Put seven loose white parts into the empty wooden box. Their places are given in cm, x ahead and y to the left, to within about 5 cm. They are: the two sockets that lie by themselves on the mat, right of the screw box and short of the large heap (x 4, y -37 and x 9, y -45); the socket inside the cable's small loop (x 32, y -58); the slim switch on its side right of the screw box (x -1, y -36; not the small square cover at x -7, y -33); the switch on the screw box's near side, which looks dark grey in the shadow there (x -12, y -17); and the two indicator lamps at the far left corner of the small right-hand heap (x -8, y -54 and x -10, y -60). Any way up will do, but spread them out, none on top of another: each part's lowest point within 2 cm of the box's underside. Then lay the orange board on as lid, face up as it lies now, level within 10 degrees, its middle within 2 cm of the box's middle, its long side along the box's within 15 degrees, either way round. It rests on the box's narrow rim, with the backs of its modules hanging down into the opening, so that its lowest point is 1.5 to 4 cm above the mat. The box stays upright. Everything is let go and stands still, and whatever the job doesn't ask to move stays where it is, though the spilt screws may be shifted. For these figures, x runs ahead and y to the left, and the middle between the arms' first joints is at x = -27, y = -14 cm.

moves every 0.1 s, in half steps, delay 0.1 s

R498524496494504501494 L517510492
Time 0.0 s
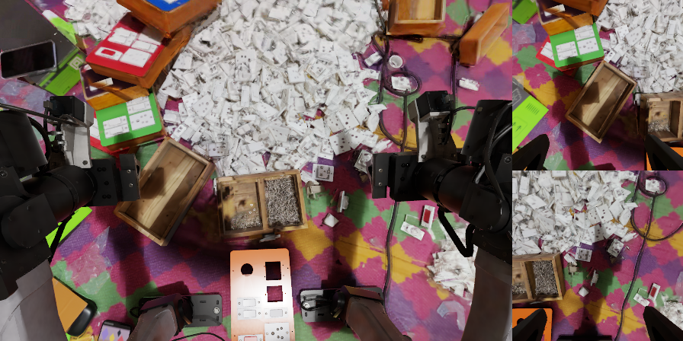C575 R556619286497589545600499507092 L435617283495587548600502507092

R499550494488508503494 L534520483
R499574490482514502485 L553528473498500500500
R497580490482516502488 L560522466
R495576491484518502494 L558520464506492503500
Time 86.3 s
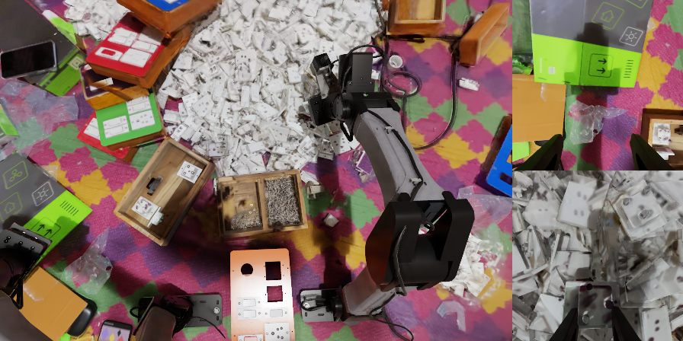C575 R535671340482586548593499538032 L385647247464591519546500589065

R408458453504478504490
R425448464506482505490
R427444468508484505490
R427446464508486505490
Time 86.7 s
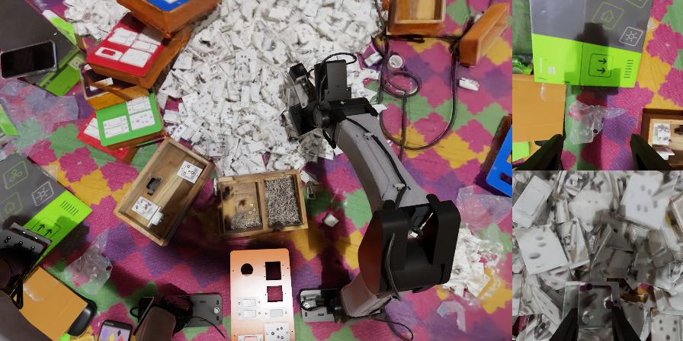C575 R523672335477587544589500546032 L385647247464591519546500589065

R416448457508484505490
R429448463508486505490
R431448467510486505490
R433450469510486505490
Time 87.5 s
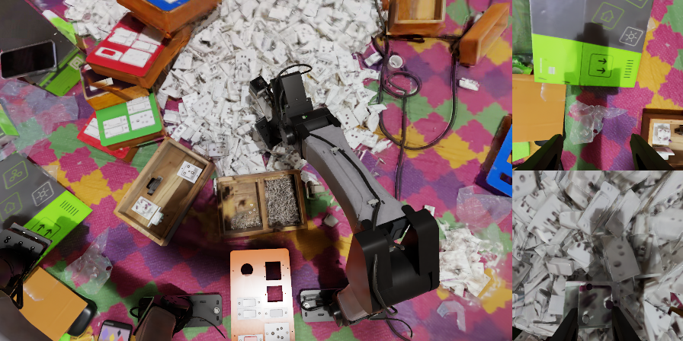C575 R502671326471587540581500559032 L385647247464591519546500589065

R409466463509482509490
R428464475509486507490
R430466477509486507490
R428470477509486507490
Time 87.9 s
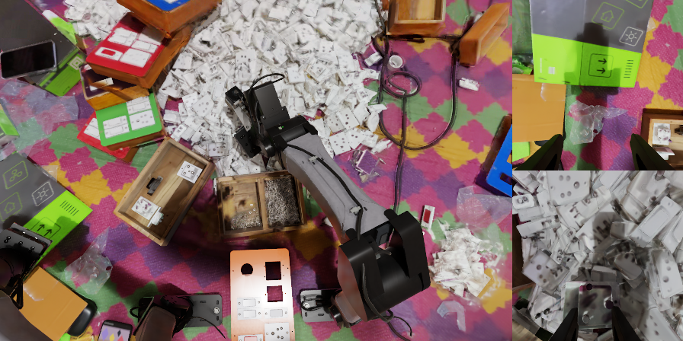C575 R490671320466586537575501566032 L385647247464591519546500589065

R414474473509484507490
R428474479509488507490
R427480483509488507490
R427484485509488507490
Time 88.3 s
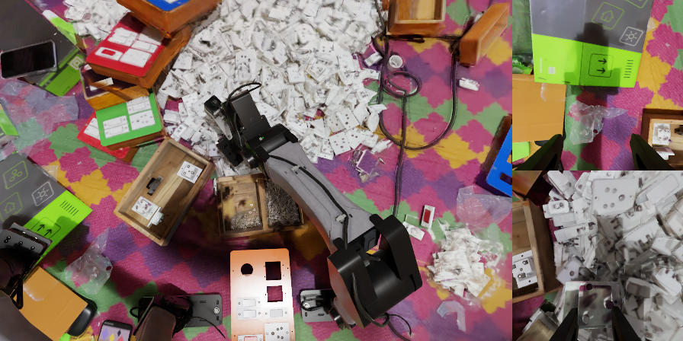C575 R479670315461585536570502572032 L385647247464591519546500589065

R413488481509486507490
R427482487510488505490
R423476488511488507490
R418468494515488510490
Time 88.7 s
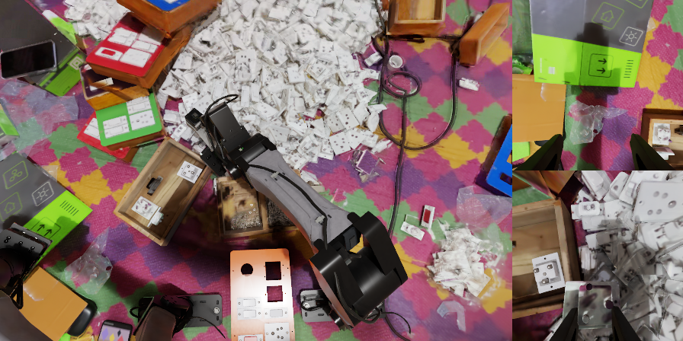C575 R469674309458585532564503577032 L385647247464591519546500589065

R406466493515486512490
R420466494513488509490
R418468494513488509490
R416470494513488509490
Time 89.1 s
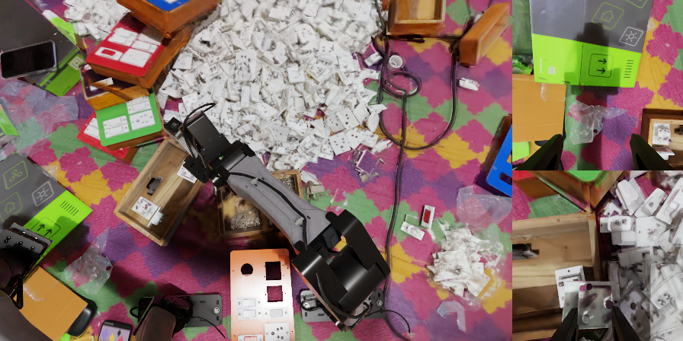C575 R458675306455584530558502581032 L385647247464591519546500589065

R405472488515486512490
R421470490513490509490
R434490499513492509490
R444502512513496509490
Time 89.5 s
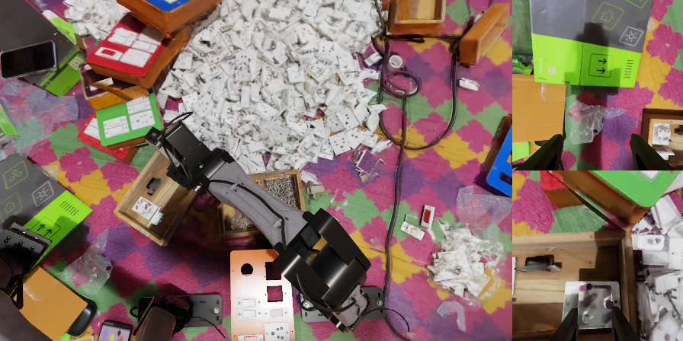C575 R448677301451583528552502585032 L385647247464591519546500589065

R452504519511498509490
R458506518511498509490
R462498520511498509490
R464492522513498511490
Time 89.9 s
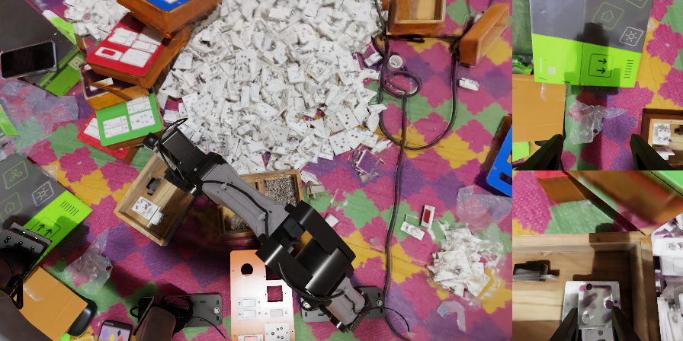C575 R444684302451583528551501586032 L385647247464591519546500589065

R470498517509498507490
R472494515509498507490
R475490514509498507490
R476492514508498505490
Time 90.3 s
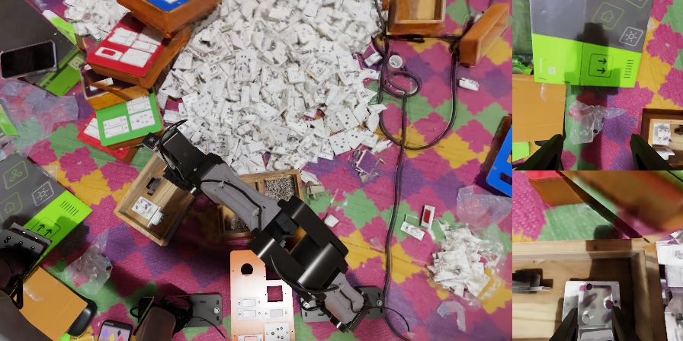C575 R443687304450581529551501586032 L385647247464591519546500589065

R479498510508498505490
R481502510506498503490
R485506507
R487504505
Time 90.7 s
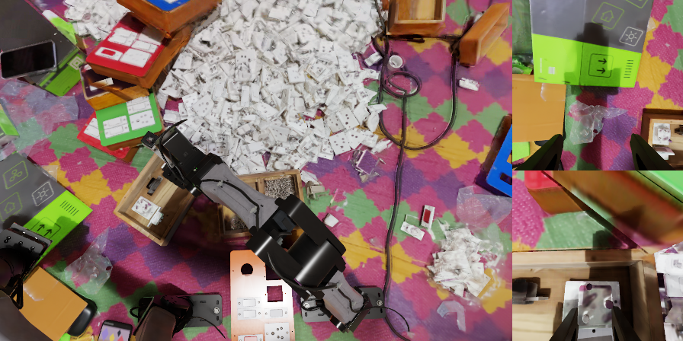C575 R441688305448579531551500586032 L385647247464591519546500589065

R490504501
R492504499
R494504499
R494504499
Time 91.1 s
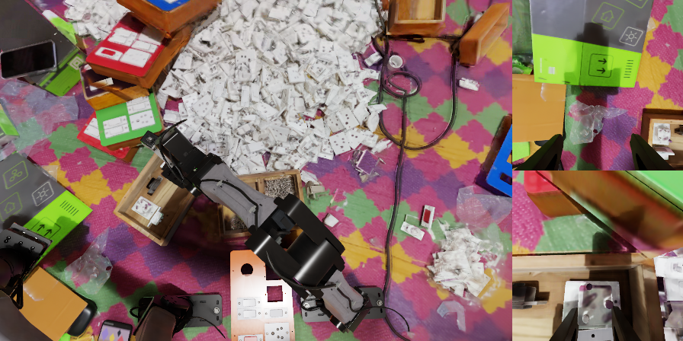C575 R440688306447579532551500586032 L385647247464591519546500589065

R494504499
R494504497
R496504496
R499504494
R501504494
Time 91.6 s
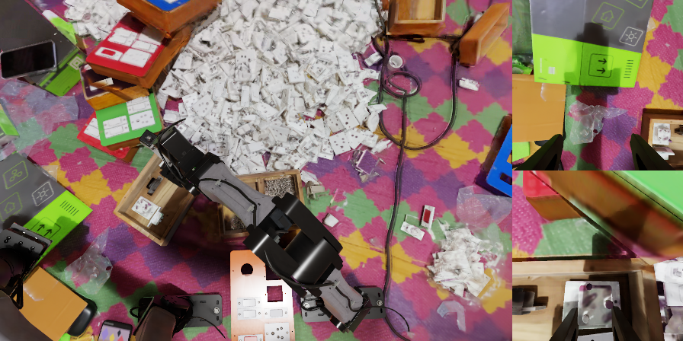C575 R439688307447578532551499586032 L385647247464591519546500589065

R503504494
R503502494
R503502494
R503502494
R503502494
R503502494
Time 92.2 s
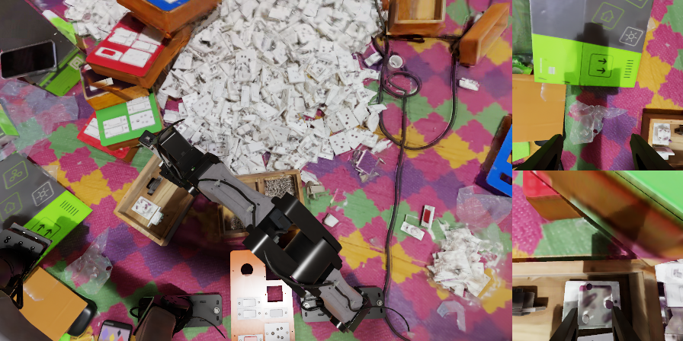C575 R439688307447578533551499586032 L385647247464591519546500589065

R503502494
R502502496
R502502496
R502502496
R500500498498500500514
R500500498500500500509
R500500498500500500507
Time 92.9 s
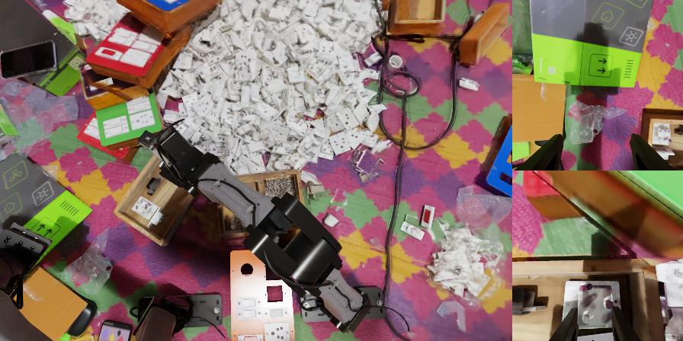C575 R440689306448580531551499586037 L385647247464591519546500589065

R493490507504500504500
R493486511505502507500
R495486514505502507500
R495486514505502507500
R493460509505502507500
R491434507503502506500
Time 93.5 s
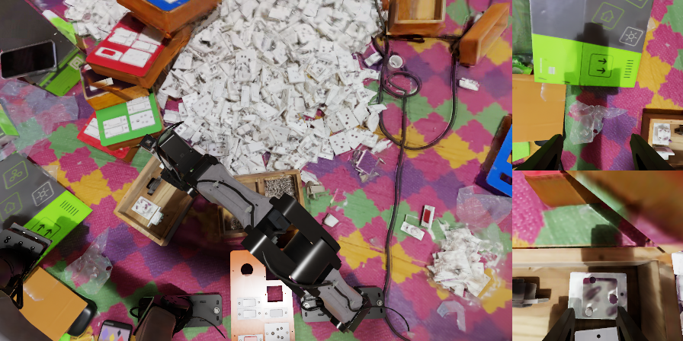C575 R440690304450581530550499586040 L385647247464591519546500589065

R500392500501506506500
R505348494497508506500
R507358495499508508500
R531372489491520509500
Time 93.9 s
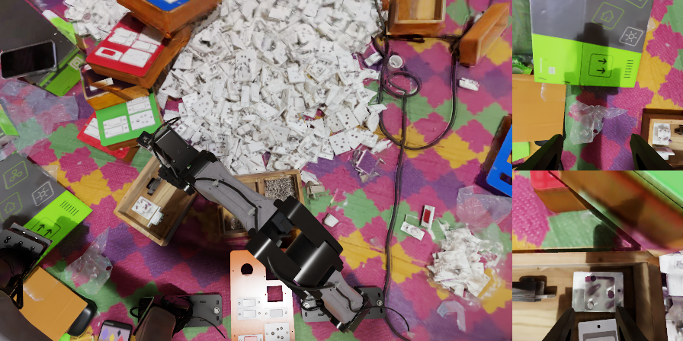C575 R440683304450582529551500586040 L385647247464591519546500589065

R563406478479532508500
R589438473467542505500
R604452468462548502500
R613462473460552502500
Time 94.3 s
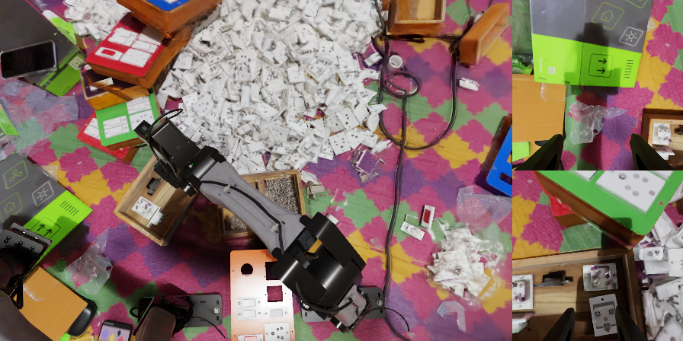C575 R445671302451582529560508580040 L385647247464591519546500589065

R611466471460554502500
R610470467461554504500
R608472463463554504500
R608474463463554504500
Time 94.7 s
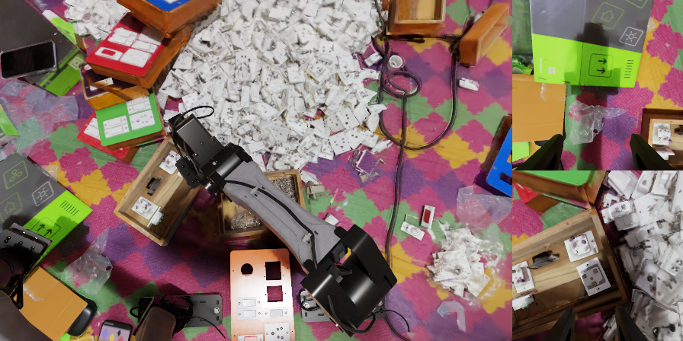C575 R460669299458587526577520560040 L385647247464591519546500589065

R608476465464554502500
R606478465466556503500
R609482461466556501500
R609484457466556501500
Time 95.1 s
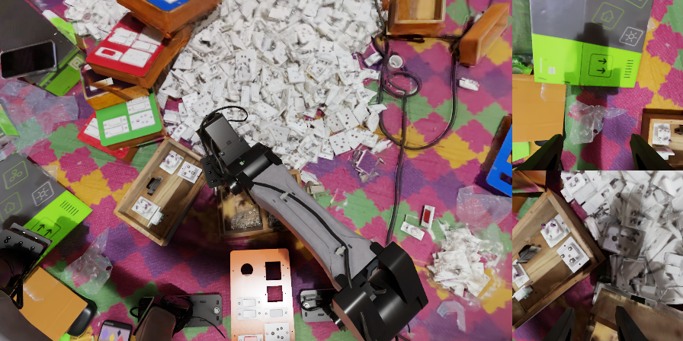C575 R475668296463590523589527535040 L385647247464591519546500589065

R609482459468556499500
R607484459468556499500
R607486455468556499500
R609488453468558497500
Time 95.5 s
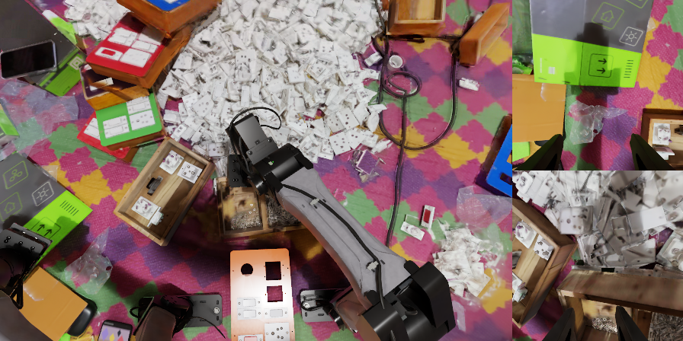C575 R489667293469593520595530507040 L385647247464591519546500589065

R610490451468558497500
R608488449470558495500
R606490446470558495500
R606492444471558493500
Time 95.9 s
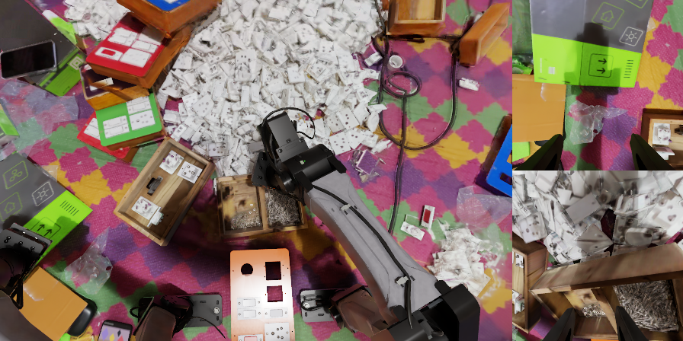C575 R503666291475595517593528478040 L385647247464591519546500589065

R608492445473558493500
R608494445473558491500
R608494443473558489500
R606496442475558489500
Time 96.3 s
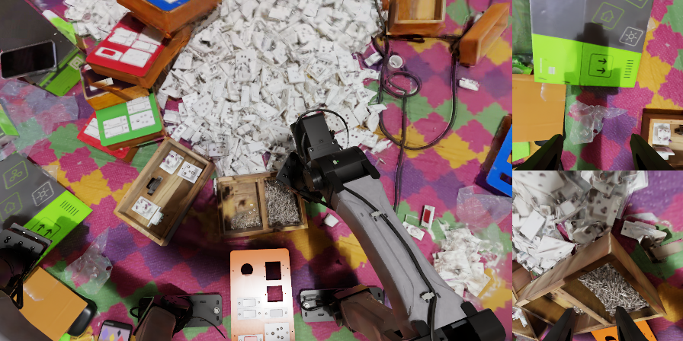C575 R518665288480597513584524451040 L385647247464591519546500589065

R607500438475558487500
R609504437475558485500
R607504438475558485500
R605508438478560484500
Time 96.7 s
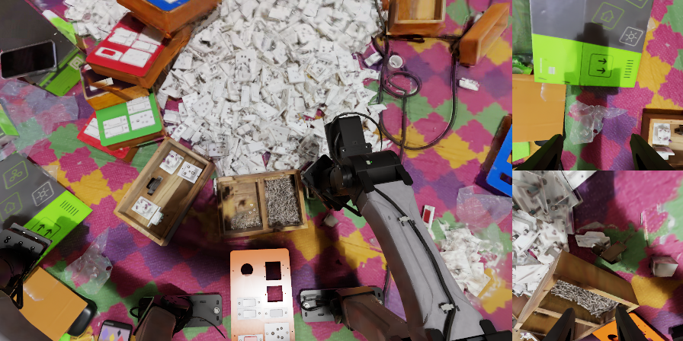C575 R532666285486598510567517428040 L385647247464591519546500589065

R603510438478560484500
R601512436480558484500
R601512436480558484500
R599514436480558482505
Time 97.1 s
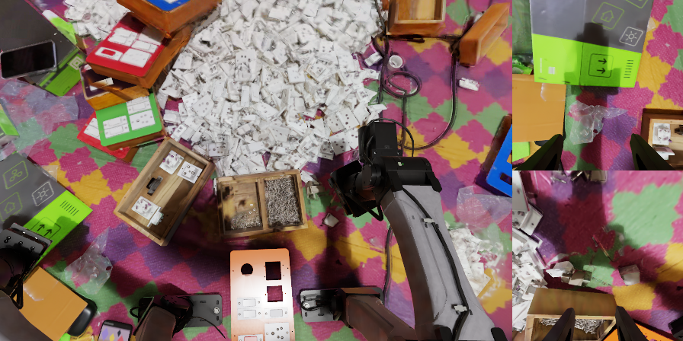C575 R547669281493600506545509411040 L385647247464591519546500589065

R595514437482558482505
R593514437482558482505
R593516439484558482500
R594516443486558480500
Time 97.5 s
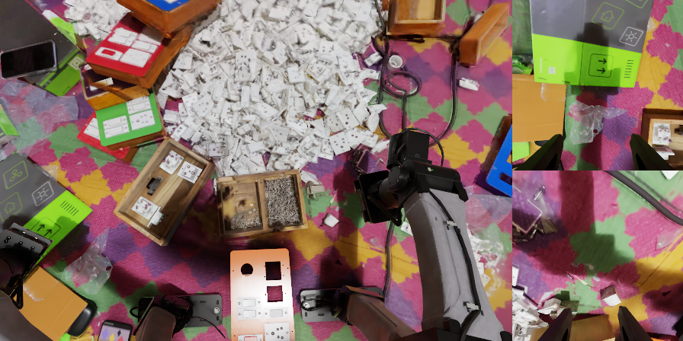C575 R562672277499600502518502402045 L385647247464591519546500589065

R594518447486558478500
R593520453488558479500
R589522455488556479500
R564520460489542485500
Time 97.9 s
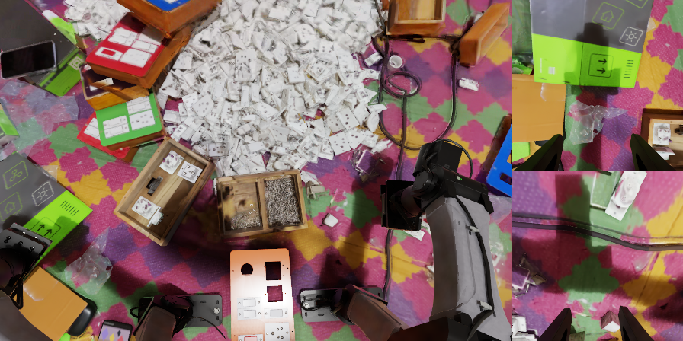C575 R576674272507600498490499401046 L385647247464591519546500589065

R556518461489536485505
R550514463491534487505
R550514463489534487500
R546514462489532489500
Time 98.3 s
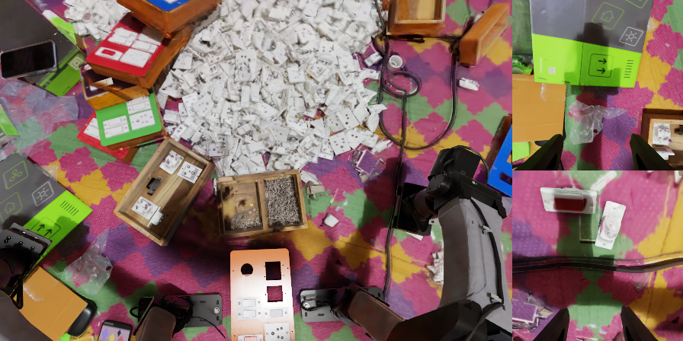C575 R585677271512599497473500404050 L385647247464591519546500589065

R529510467489522491500
R525508468491520491500
R523506468491518493500
R524508466491520493500
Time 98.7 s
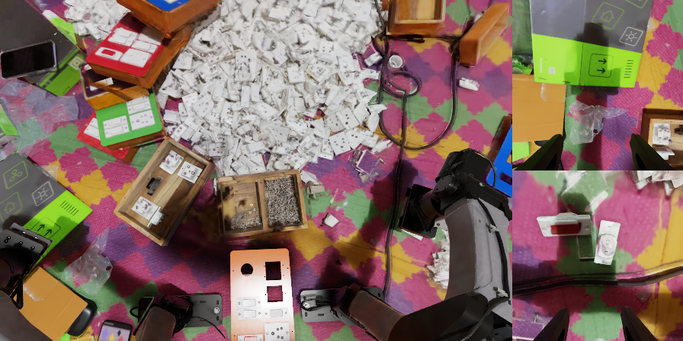C575 R589678270514599495465501406050 L385647247464591519546500589065

R524508464489520493500
R522508466491518493500
R522508466491518493500
R517508468490516495500
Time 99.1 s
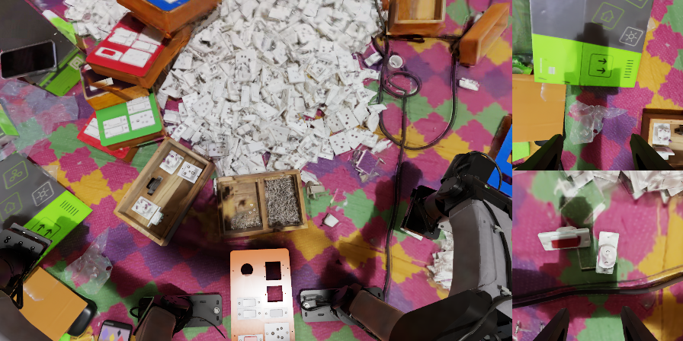C575 R592679269516599495459502409050 L385647247464591519546500589065

R509506469488514497500
R505506468488510497500
R503504470488510497500
R503502470488508497500
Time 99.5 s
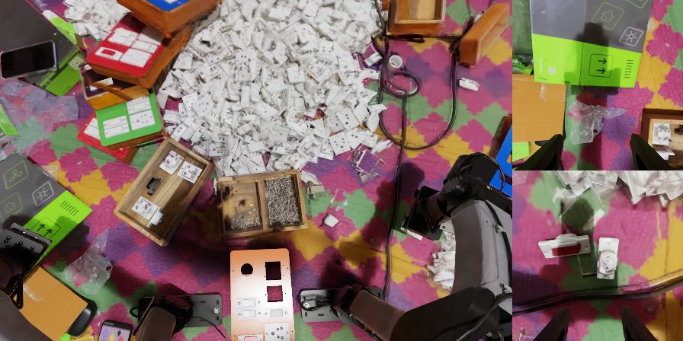C575 R594679269517598494457502410050 L385647247464591519546500589065

R503502470490508497500
R501502472490506499500
R498502476492506501500
R496500483494502501500
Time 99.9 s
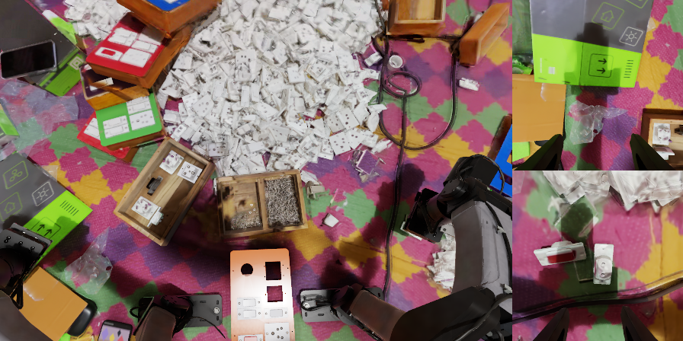C575 R595680267518598492454501411050 L385647247464591519546500589065

R493500487
R493500491
R495498493
R496498498
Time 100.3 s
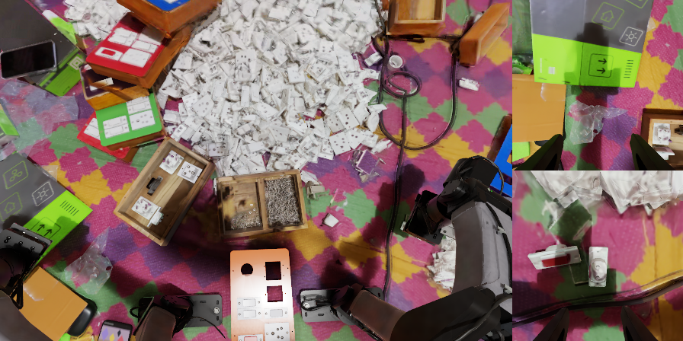C575 R595680265518598489453499412050 L385647247464591519546500589065

hold
hold
hold
hold
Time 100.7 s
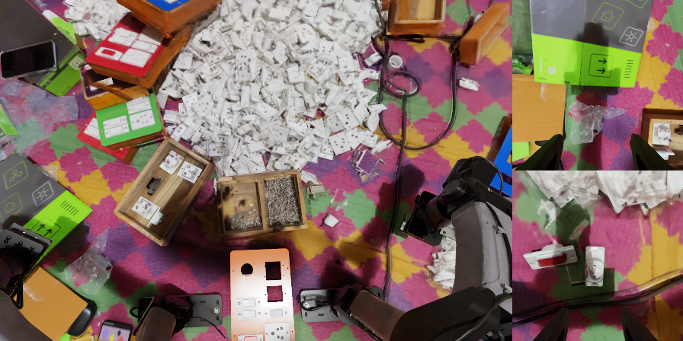C575 R594680265517598488453498412050 L385647247464591519546500589065

R504518500502502500500
R508534501502506500500
R508534501
R515538510504504496500
R519538514507502495500
R518532516507502495500
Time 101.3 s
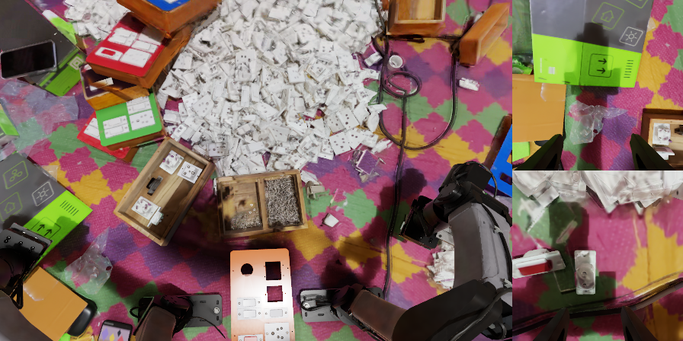C575 R594684262515598486452495413050 L385647247464591519546500589065

R518532516507502495500
R518528516507500495500
R517528514507500495500
R517522514507500495500
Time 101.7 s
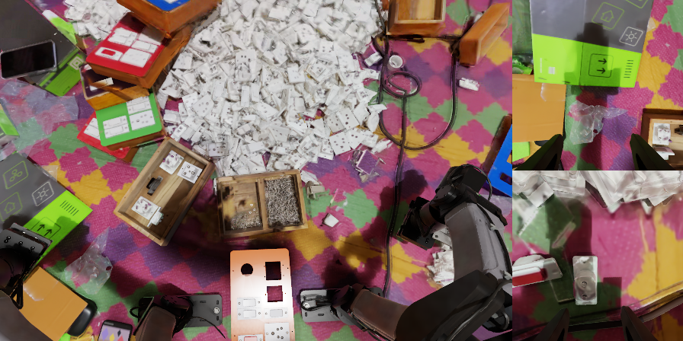C575 R594688262515598486451495413050 L385647247464591519546500589065

R517520514507498495500
R517522514506498497500
R515526512504498496500
R515524512
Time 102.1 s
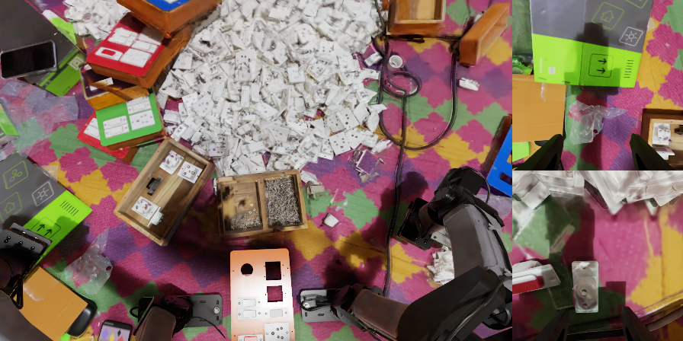C575 R595690262516598486450496414050 L385647247464591519546500589065

R513518513504496496500
R513512515506496497500
R513510513504496496500
R511510513504496496500
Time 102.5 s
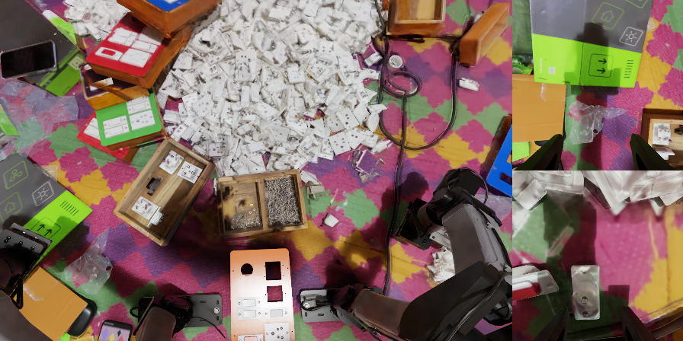C575 R595692262516598487450496414050 L385647247464591519546500589065

R511510511504496496500
R507508509
R505504507
R504502504
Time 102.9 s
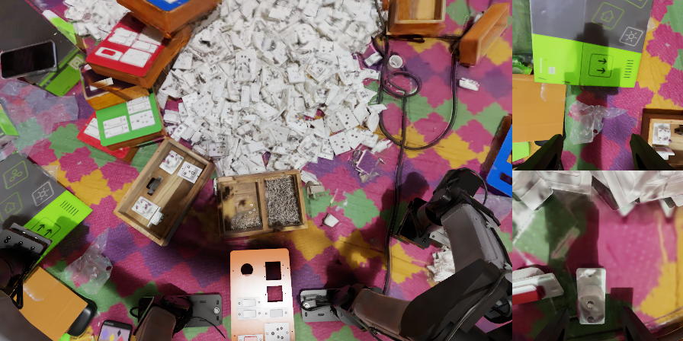C575 R596693263517598488450498413050 L385647247464591519546500589065

hold
hold
hold
hold
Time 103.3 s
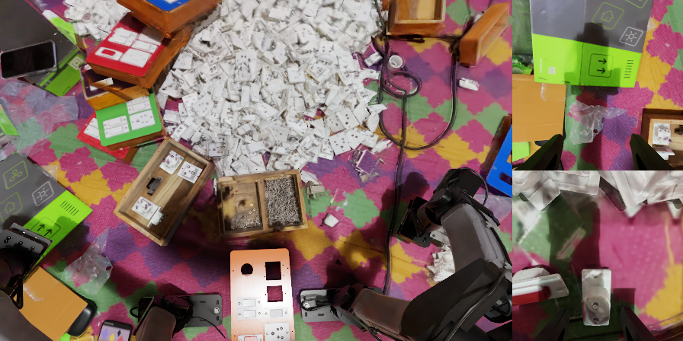C575 R597693264518598489451499413050 L385647247464591519546500589065

R498500500500500502460
R498500500500500502460
R498500500500500502469
R498500500500500502477
